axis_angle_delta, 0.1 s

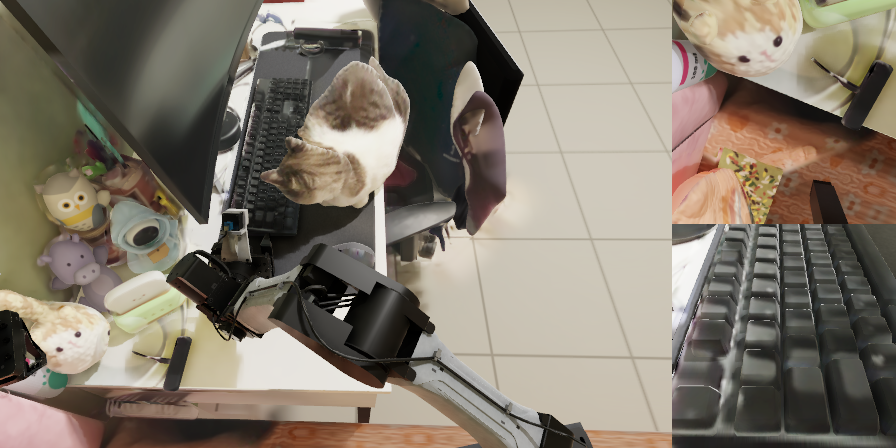R 450 116 16, 91 -20 -36, -23 -97 -2, 59. L 200 351 228, 19 3 -98, 18 -98 0, 36. Camera 13 -4 695, 54 -5 -84, -17 -98 -5

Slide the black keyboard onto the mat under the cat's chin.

right position: 2.0 -2.3 -1.6; rotation: -0.41 0.71 -0.58 2.4; gripper: 6.0
left position: 0.0 0.0 0.0; rotation: 0.67 -0.65 0.36 0.1; gripper: 3.6
